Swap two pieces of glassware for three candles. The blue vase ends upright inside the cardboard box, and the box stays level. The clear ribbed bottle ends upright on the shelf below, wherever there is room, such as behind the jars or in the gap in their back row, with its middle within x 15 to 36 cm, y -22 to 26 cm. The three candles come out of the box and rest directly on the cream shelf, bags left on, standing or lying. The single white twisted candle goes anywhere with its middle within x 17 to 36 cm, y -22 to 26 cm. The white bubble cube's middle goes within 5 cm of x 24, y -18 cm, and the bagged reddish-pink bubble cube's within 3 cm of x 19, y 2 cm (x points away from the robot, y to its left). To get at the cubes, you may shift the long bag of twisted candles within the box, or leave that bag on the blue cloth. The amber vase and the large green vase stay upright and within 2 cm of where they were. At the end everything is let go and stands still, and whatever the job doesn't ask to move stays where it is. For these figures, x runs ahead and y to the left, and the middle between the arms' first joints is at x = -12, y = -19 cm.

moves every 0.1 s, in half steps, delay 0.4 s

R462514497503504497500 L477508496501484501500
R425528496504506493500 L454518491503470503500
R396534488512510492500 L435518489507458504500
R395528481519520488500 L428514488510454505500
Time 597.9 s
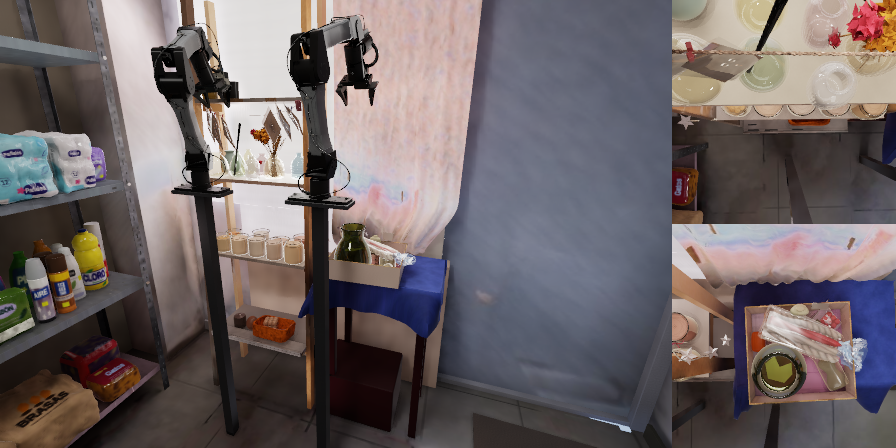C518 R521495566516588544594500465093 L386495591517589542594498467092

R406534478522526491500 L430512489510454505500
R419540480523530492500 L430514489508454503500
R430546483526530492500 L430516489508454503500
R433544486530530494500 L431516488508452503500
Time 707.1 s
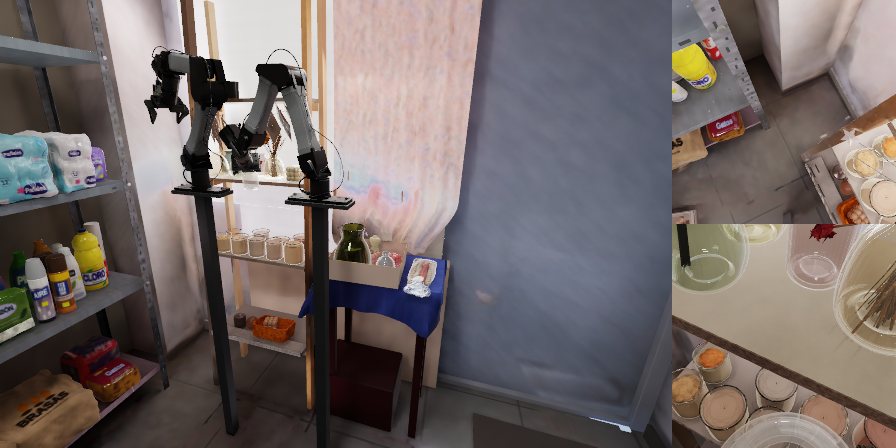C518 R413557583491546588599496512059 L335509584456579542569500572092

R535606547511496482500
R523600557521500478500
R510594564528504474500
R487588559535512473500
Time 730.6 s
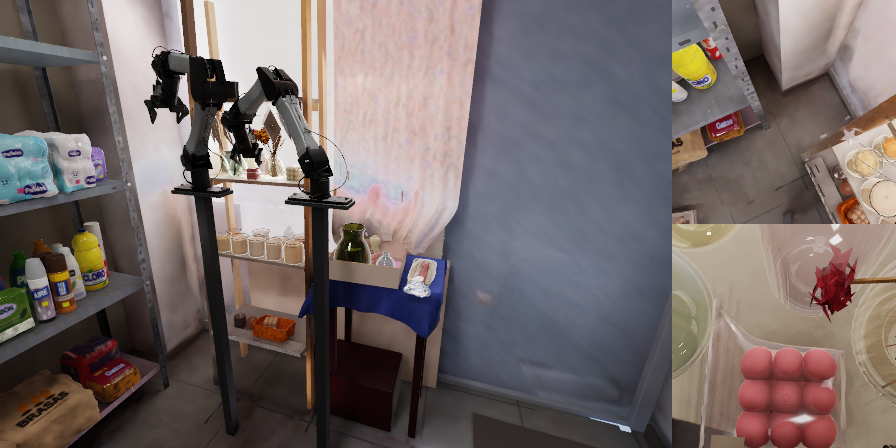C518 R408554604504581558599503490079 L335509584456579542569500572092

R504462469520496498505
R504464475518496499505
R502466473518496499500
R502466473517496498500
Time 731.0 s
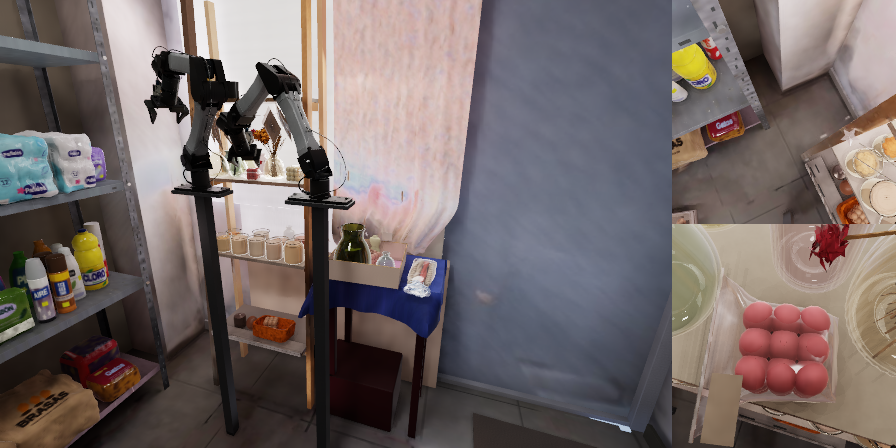C518 R408554599503576565600501494085 L335509584456579542569500572092

R502466473516496499500
R502466473517496501500
R502466476515496502500
R503470483513498502500
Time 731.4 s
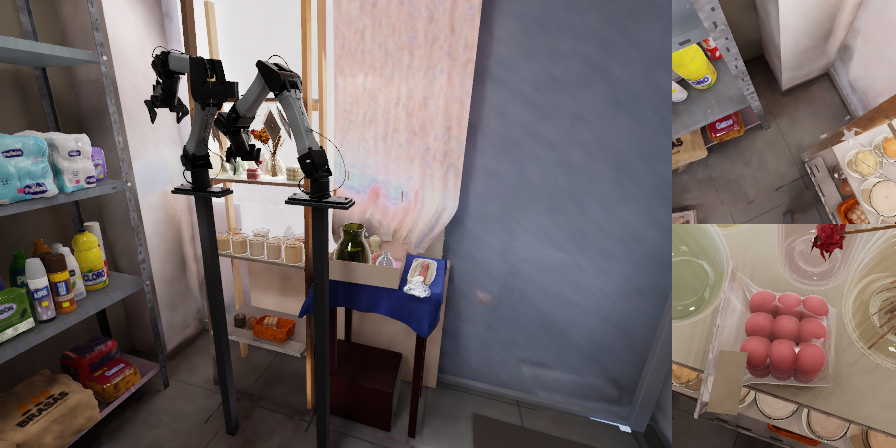C518 R408553595503571570600499497089 L335509584456579542569500572092

R505472487510500502500
R505474490508500500500
R503474489507500502500
R503474489507500502500
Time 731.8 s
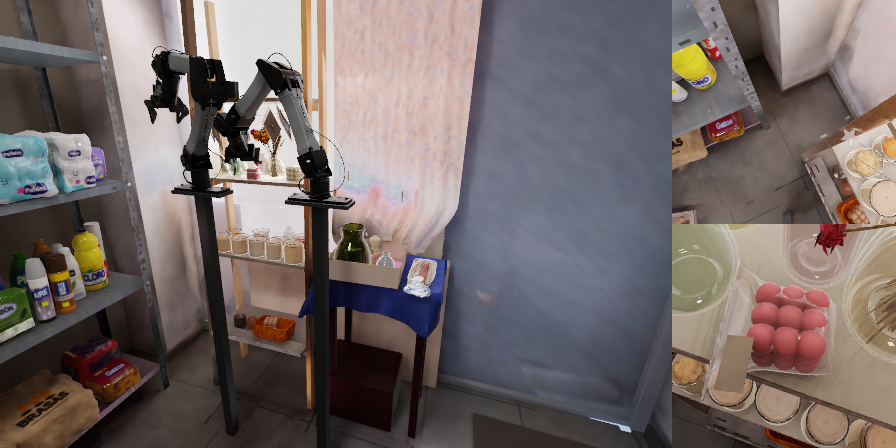C518 R408552592502568573600498499089 L335509584456579542569500572092

R500474489507500502500
R500474489507500502500
R500474489506498503500
R502474490506498503500
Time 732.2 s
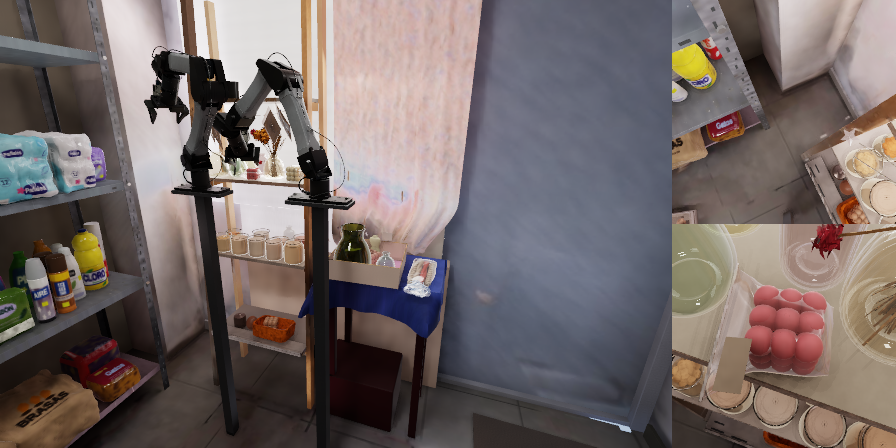C518 R408551592502567574600498499089 L335509584456579542569500572092

R502474490506498503500
R502474490506500503500
R502476490507500504500
R502474490507500504500
R502476490506500503500
R502476490506500503500
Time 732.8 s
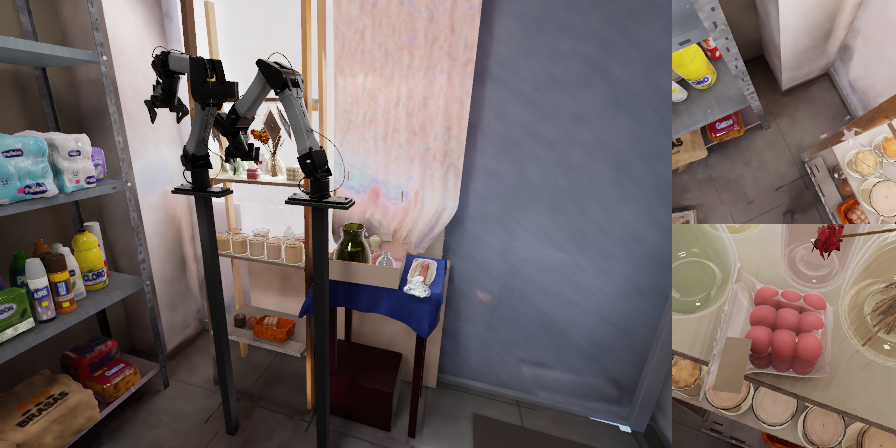C518 R408551592502567574600497500089 L335509584456579542569500572092

R502474490507500504500
R500474489507500504500
R502476490506500503500
R502476490506500503500
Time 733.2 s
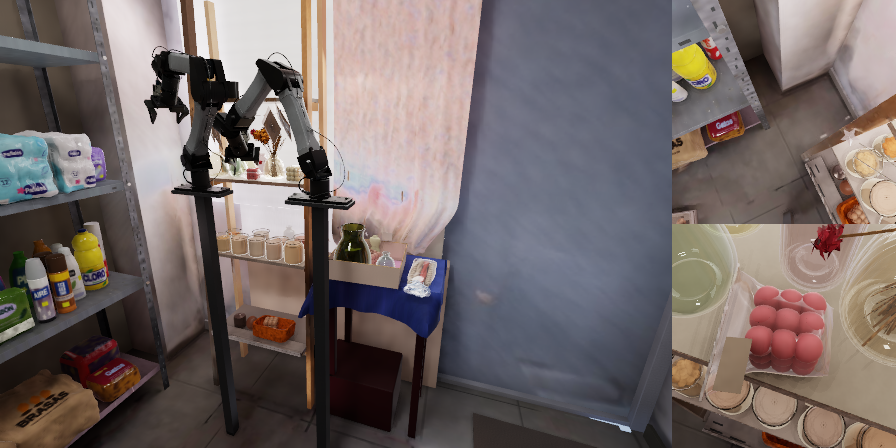C518 R408551592502567574600497500089 L335509584456579542569500572092

R500474489507500504500
R502476490507500504500
R502476490506500503500
R503476489506500503500
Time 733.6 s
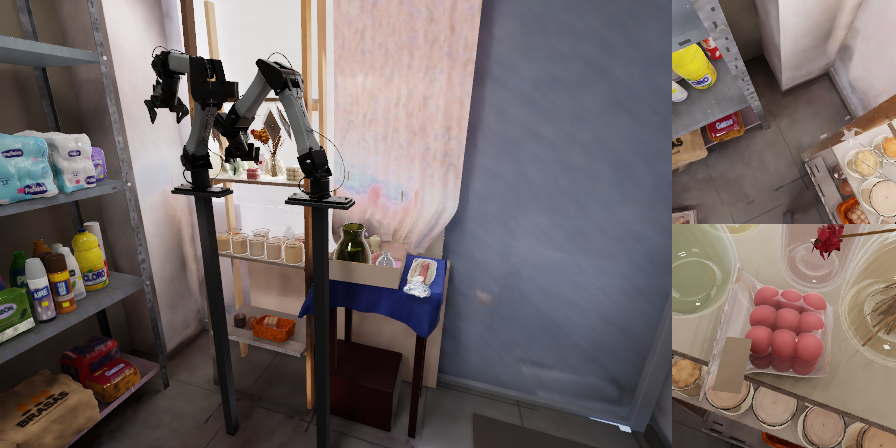C518 R408551592502567574600497500089 L335509584456579542569500572092

done
